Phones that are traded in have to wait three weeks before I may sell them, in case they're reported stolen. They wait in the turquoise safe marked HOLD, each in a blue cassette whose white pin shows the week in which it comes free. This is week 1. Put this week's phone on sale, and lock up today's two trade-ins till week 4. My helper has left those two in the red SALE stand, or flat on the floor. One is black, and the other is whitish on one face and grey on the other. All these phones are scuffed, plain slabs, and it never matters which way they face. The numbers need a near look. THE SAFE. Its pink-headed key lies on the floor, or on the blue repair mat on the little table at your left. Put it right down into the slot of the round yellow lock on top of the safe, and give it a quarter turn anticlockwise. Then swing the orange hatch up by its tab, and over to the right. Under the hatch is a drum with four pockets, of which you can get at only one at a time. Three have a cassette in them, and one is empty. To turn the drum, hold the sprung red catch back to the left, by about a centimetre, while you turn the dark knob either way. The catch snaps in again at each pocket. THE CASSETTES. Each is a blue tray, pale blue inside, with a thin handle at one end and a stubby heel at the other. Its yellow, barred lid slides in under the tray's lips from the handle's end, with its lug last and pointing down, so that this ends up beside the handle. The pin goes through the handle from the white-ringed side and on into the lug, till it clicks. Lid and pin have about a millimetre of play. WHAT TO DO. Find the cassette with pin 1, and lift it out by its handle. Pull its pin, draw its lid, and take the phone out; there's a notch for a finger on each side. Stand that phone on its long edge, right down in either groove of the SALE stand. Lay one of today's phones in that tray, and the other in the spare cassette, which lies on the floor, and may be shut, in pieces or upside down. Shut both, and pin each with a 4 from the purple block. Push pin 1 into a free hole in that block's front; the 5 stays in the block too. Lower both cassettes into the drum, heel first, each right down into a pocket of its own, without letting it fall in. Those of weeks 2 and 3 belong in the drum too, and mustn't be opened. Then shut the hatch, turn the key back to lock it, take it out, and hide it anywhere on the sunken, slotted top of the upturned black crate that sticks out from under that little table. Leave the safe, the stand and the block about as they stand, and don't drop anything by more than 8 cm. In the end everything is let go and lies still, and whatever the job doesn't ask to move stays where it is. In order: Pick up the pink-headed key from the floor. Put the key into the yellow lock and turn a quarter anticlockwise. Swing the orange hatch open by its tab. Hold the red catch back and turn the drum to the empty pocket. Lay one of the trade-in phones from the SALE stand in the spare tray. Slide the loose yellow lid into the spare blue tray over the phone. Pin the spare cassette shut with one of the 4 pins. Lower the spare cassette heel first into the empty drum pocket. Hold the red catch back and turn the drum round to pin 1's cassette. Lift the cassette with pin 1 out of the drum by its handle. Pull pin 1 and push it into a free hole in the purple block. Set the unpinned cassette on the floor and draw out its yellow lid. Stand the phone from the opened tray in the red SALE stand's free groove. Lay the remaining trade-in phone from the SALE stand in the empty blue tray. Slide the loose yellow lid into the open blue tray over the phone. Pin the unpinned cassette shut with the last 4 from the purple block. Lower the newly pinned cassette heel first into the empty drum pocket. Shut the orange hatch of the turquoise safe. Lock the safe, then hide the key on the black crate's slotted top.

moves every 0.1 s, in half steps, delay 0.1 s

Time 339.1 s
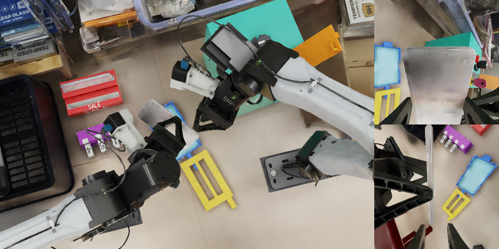C580 R506716287448578464534557575030 L492722287533561572553425539066

R490496492491500505500
R492494492494500504500
R498498495
hold
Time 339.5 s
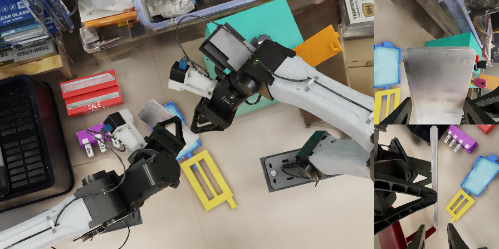C580 R505716286447575461532561573030 L492722287533561572553425539066

hold
hold
hold
R498506499
R495510496500502496500
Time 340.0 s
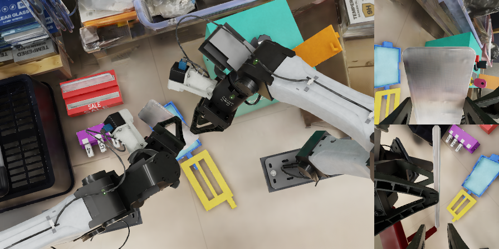C580 R505716286447575460532561572030 L492722287533561572553425539066

R491516490
R491522490
R492524492500504496500
R496524494500504494500
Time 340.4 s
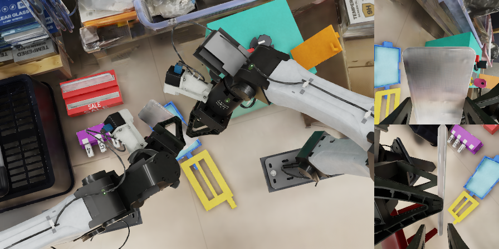C580 R502717284446574460531562572030 L492722287533561572553425539066

R498520495502504494500
R497520497502504494500
R496520498502504494500
R496520498502502494500
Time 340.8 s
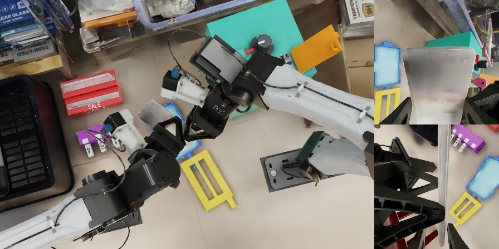C580 R501720282446574459532562571030 L492722287533561572554425539066

R497516501504502495500
R498510504
R500506504
R500504506
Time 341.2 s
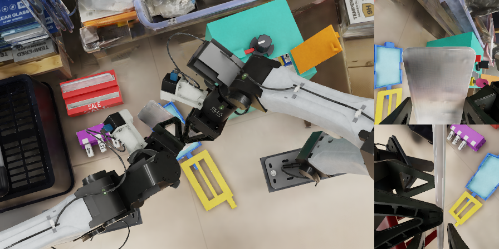C580 R501721282447575459533562571030 L491722287532562571554426540066

R500504506
R500504506
R500502504
R500502504
hold
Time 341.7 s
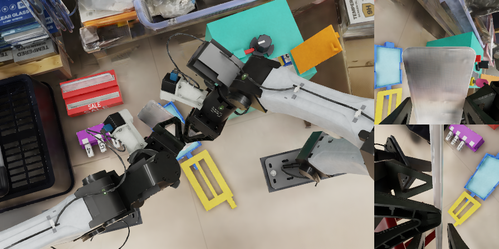C580 R501722282448575461534561572030 L491722287532562571554426540066

hold
R500500500500500500470
R500498500500500500470
R501500498498500499491
